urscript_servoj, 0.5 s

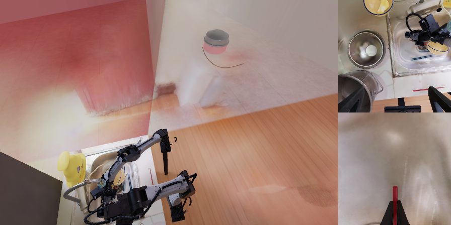R joints 33 166 131 -41 -14 -44, 455 112 14, 6 32 -94, 98 -20 0, 5. L joints 12 78 98 -84 7 11, 278 267 456, 44 -3 -90, -3 -100 2, 94. Camera 69 383 1334, -11 -60 -79, -98 18 0
servoj([0.5784, 2.9022, 2.2921, -0.7190, -0.2405, -0.7697]) # right
rq_move(240) # right
servoj([0.2054, 1.3611, 1.7063, -1.4676, 0.1179, 0.2002]) # left
rq_move(0) # left

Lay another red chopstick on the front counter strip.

servoj([0.5774, 2.8487, 2.2713, -0.7367, -0.2471, -0.7630]) # right
rq_move(255) # right
